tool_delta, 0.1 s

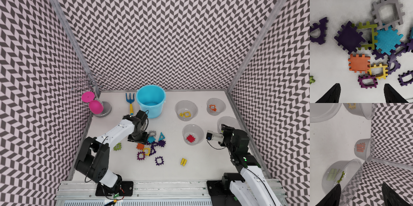R 391 736 381, 7 48 87, 3 -88 48, 63. L -102 813 345, 8 100 1, 97 -7 -25, 67. Camera 892, -1 78 63, 100 1 0

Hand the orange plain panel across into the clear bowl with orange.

R500500500500500500501 L501492541499495499501
